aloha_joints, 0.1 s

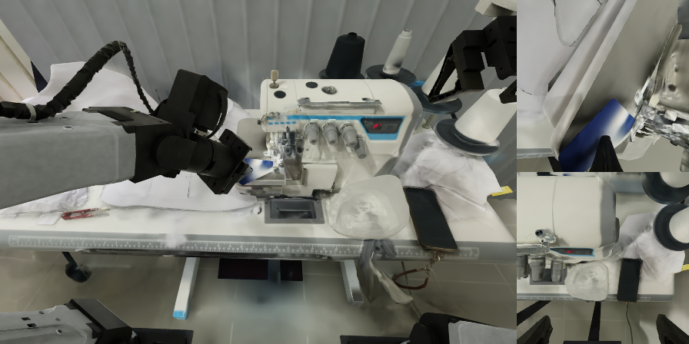R joints -12 77 99 -84 -6 -11, 274 -269 307, 47 1 -88, 1 -100 -1, 93. L joints -27 76 47 -20 11 -73, 304 41 124, 49 -45 -75, 48 -57 66, 0. Camera -9 4 468, 66 3 -75, 3 -100 -2
[-0.464, 1.333, 0.820, -0.350, 0.189, -1.272, 0.00, -0.205, 1.336, 1.720, -1.472, -0.109, -0.193, 1.00]

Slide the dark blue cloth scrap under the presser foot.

[-0.484, 1.380, 0.847, -0.339, 0.169, -1.294, 0.00, -0.205, 1.336, 1.720, -1.472, -0.109, -0.193, 1.00]
